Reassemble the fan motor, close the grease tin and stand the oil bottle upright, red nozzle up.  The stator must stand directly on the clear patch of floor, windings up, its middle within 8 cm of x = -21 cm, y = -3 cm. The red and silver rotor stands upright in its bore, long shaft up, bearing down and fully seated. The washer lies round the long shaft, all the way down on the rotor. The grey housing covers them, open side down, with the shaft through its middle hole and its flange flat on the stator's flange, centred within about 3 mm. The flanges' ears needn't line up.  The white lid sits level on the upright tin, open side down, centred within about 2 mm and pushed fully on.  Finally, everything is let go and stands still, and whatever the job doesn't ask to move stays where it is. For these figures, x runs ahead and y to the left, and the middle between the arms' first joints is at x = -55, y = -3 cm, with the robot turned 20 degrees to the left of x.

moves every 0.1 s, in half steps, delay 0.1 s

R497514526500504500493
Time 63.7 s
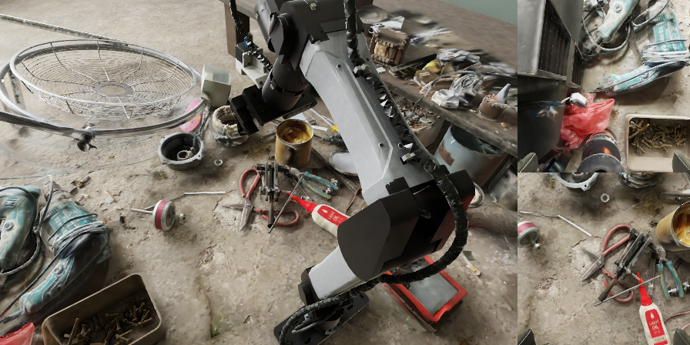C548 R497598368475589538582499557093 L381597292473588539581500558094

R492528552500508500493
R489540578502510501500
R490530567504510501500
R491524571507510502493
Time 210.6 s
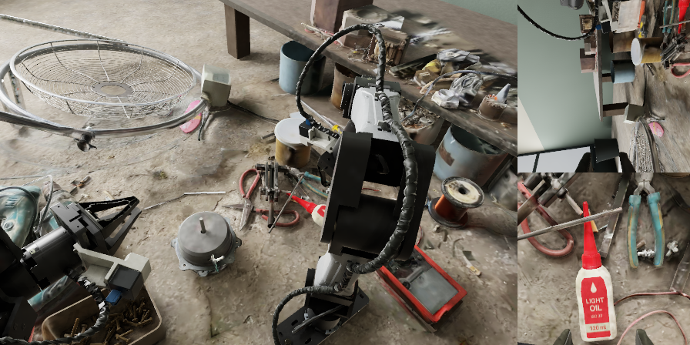C548 R535640371485597518568497573043 L449599323562514577488599491021

R499512467494494500500 L499514502491502496500
R499510473494496500500 L500514500493502496500
R498510478494498500500 L498512501493502496500
R498510478492498500500 L499512502493500496500
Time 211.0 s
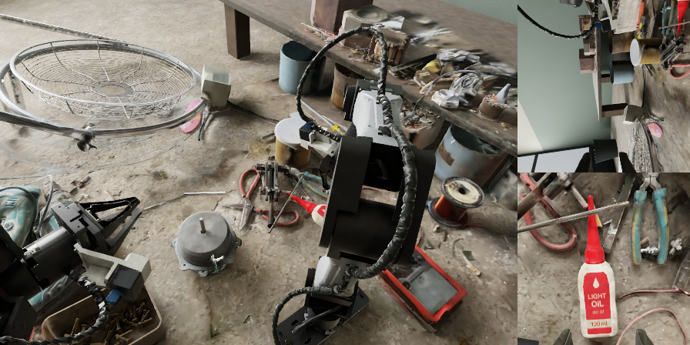C548 R535640369485597518566496575043 L449599323563514576488599491021

R498510480492500500500 L499512502493500496500
R498510480492500500500 L499512502493500498500
R498510480492500500500 L499512502493500498500
R498510480492500500500 L499512502493500496500
R498510480492500500500 L499512502493500496500
R499510482494500500500 L499512502493500498500
R500506485 L499512502493500498500
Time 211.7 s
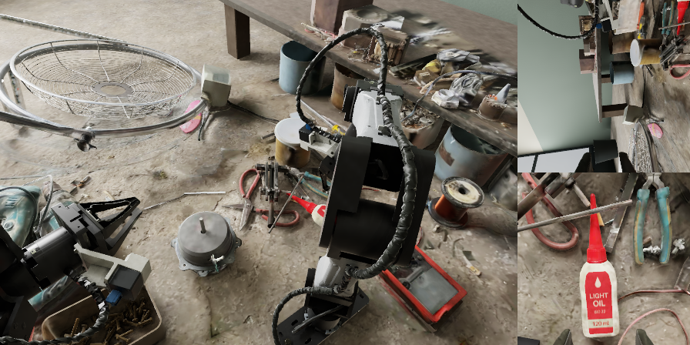C548 R535641368485597516566498575043 L450599323563514576489599491021

R502502491 L499512502493500496500
R503500495 L499512502493500496500
R503500497 L499512502493500496500
R503500497 L499512502493500498500
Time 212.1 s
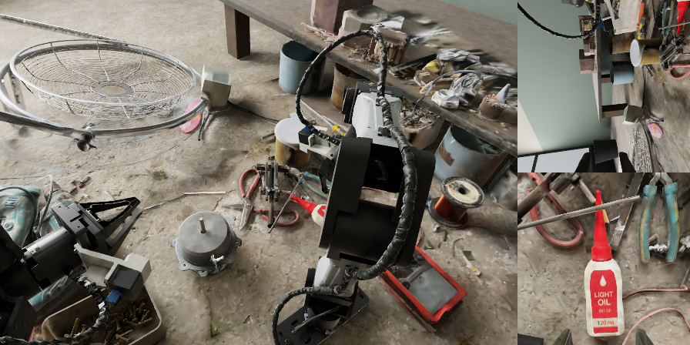C548 R535641367485598515566499575043 L450599323563514576489599491021

R503500497 L499512502493500498500
R503500497 L499512502493500498500
R503500497 L499512502493500498500
R503500497 L499512502493500498500
R503500497 L498510501493500498500
R503500497 L498506501
R503502497
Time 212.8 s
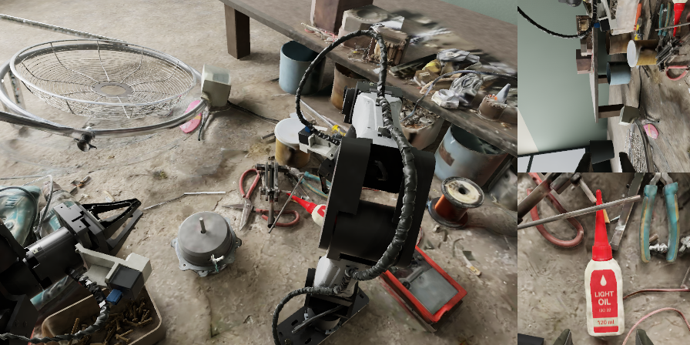C548 R535641367485598515566499575043 L449600323563516576489599488021

hold
hold
hold
L500496500
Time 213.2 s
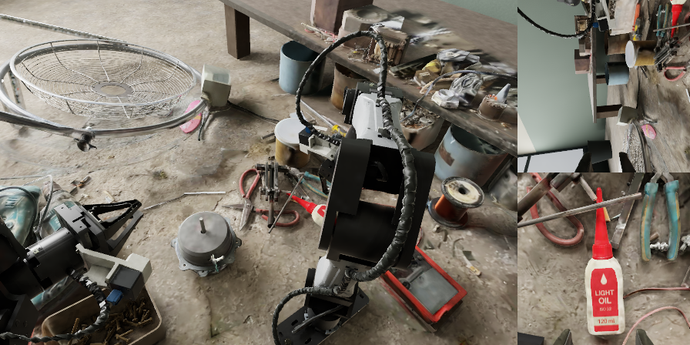C548 R535641367485598515566499575043 L449601323563517576489599487021

R492528509500498500500 L500496500
R482556516500496500500 L500496500
R474576524500494500500 L500496500
R480556531 L500496500
R482558540506498500500 L500494500
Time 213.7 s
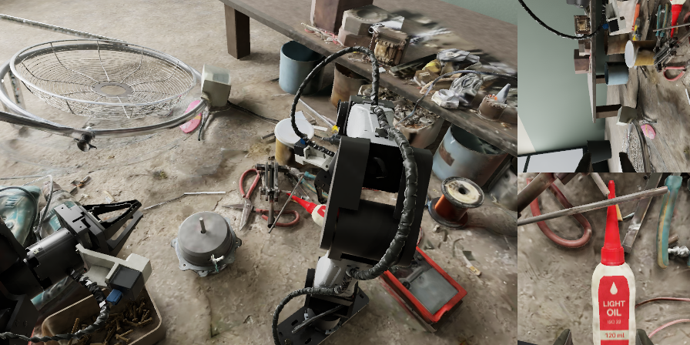C548 R533649365484598511564501577043 L449601323563517576489599487021

R481564543508498500500 L500496500
R477572538 L500496500
R477576536 L500496500
R484570538506500498500 L500496500
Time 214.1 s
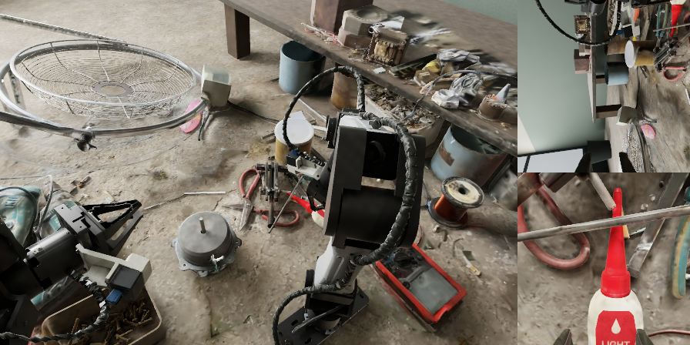C548 R530659368484598511562502579043 L449601323563517576489599487021

R488568537508502498500 L500496500
R489568534506502500500 L500496500
R492546529506502500500 L500496500
R493530519
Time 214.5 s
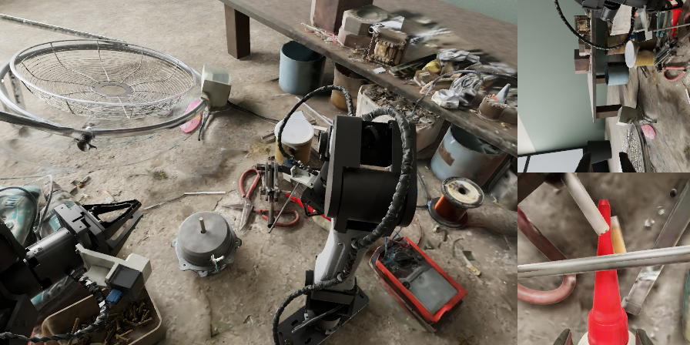C548 R528669371484598512561500579044 L449601323563517576489599487021

R492512517
R493508512
R492508509500502500460
R493508506500502500460
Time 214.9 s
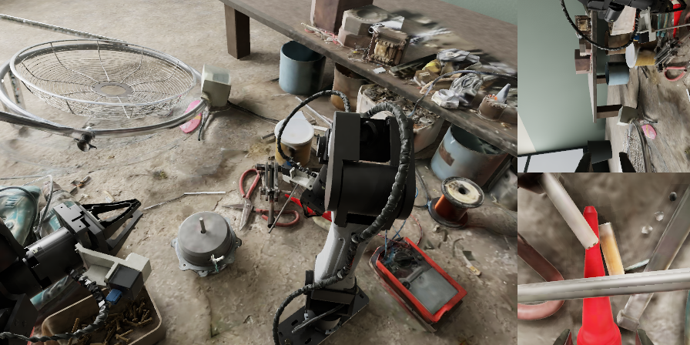C548 R528671372484598514562499579037 L449601323563517576490599487021

R495508504498502501470
R496508501498502501470
R496508501498502501470
R515502494
R533496484
R545480475
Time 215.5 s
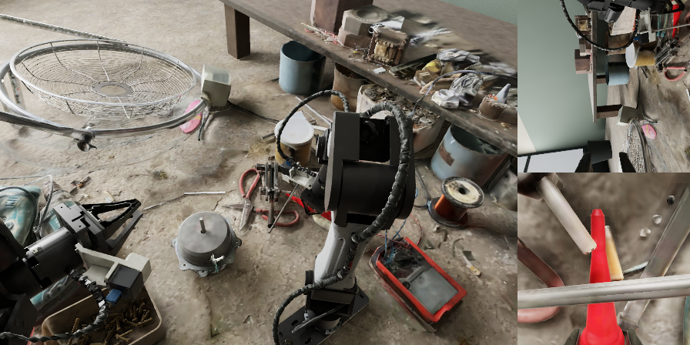C548 R528671372484598514562499579031 L449601323563517576490599487021

R553466466
R536424473502496501490
R514386484505492505490
R488358503512492511490
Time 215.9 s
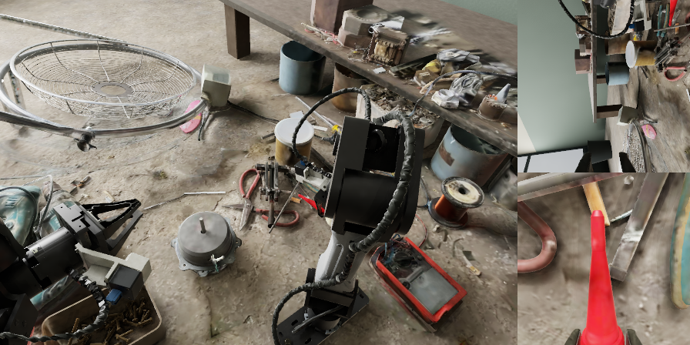C548 R536665368484598514564499577031 L449601323563517576490599487021

R468352511516496520490
R433370519521498529490
R405390525523500537490
R386402537527504544490
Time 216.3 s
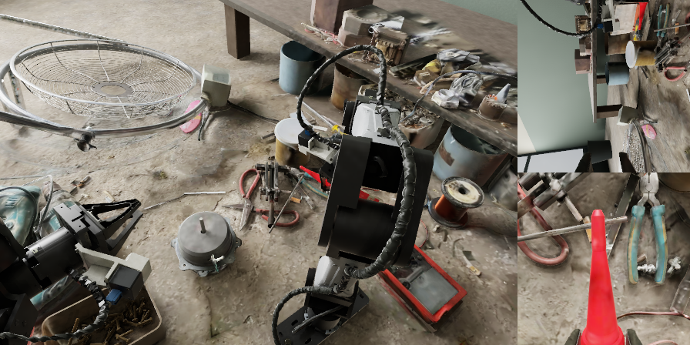C548 R533645372479594526563493577031 L449601323563517576490599487021

R378402554534506546490
R390412560535510544490
R402418565537510541490
R413426566536512538490
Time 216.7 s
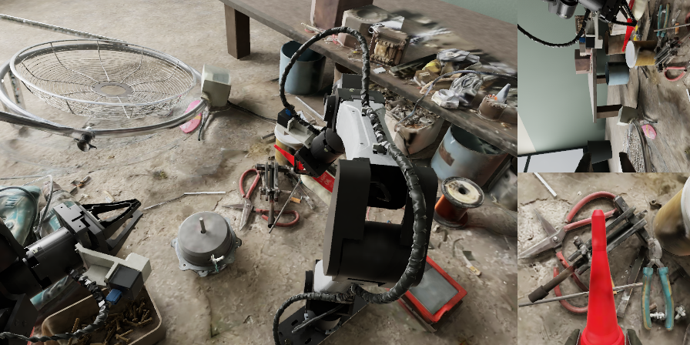C548 R516634377463586536564495576031 L449601323563517576490599487021

R413438566535510536490
R410448565535510536490
R413450566535508536490
R414450570538508537490
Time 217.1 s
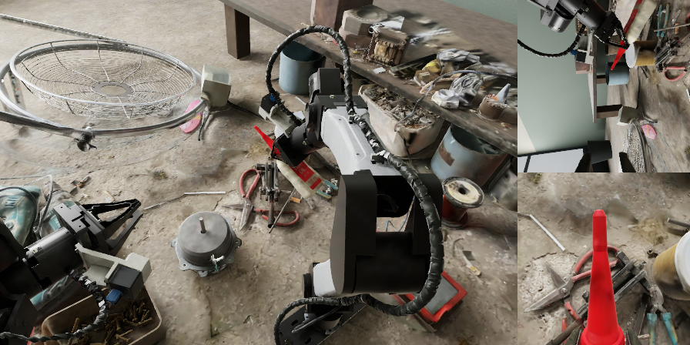C548 R504630383454575547568495573031 L449601323563517576490599487021

R413448575541508536490
R409448576543508535490
R410450578543510535490
R413452583543512535490
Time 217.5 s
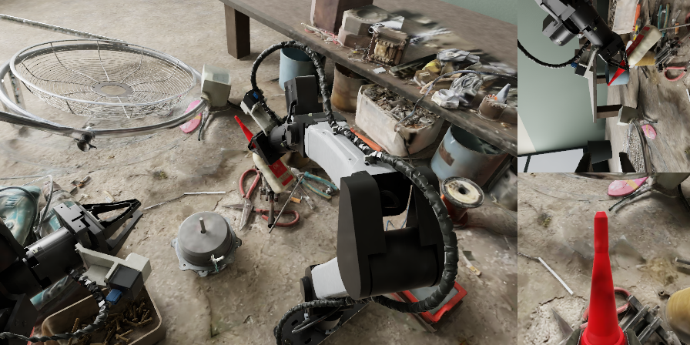C548 R490630389446562556570496572029 L449601323563517576490599487021

R416452584543512535490
R415446582546512537490
R415440580548512538490
R414434579548512538490
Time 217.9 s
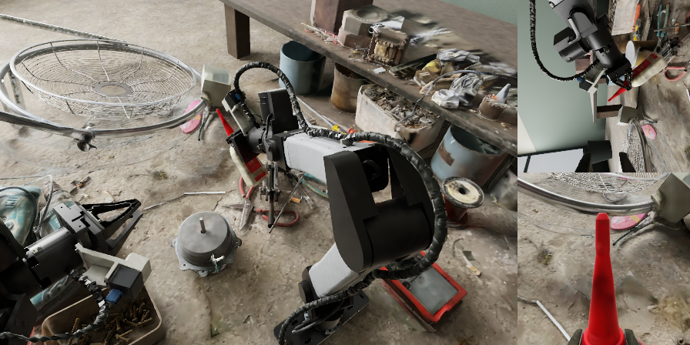C548 R477632397441549564572497569028 L449601323563517576490599487021

R414432577549512540490
R415428574549512540490
R416426572549512542490
R416422572552512543490
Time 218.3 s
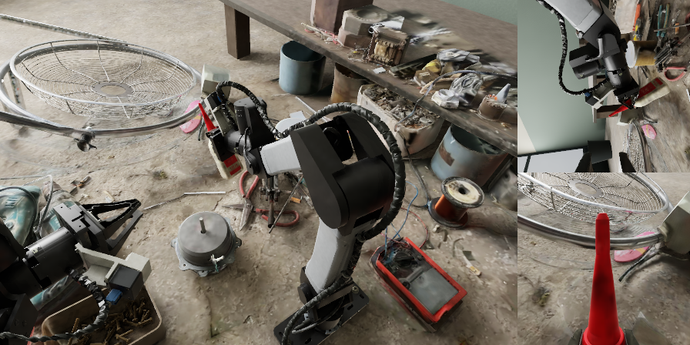C548 R464635405438535571574497567028 L449601323563517576490599487021

R415414572552512545490
R418406569552510545490
R424414563552510543490
R436424554547510541490
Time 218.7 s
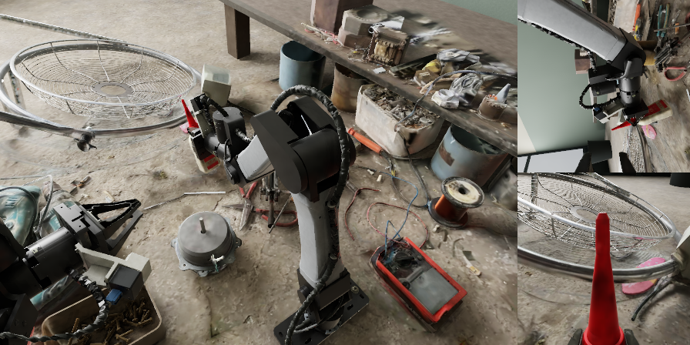C548 R451637414437518575576497565028 L449601323563517576490599487021

R446436544542508538490
R463438529534506532490
R469440523532506530490
R474442520529506527490
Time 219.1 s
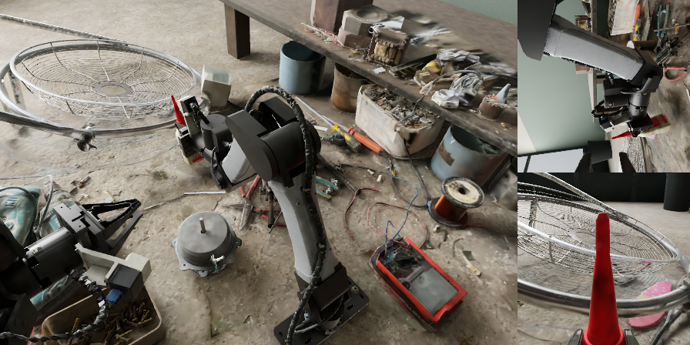C548 R443638419438504578578497562028 L449601323563517576490599487021

R474450518526504526490
R477458515523504523490
R482458511523502521490
R482458511521502521490
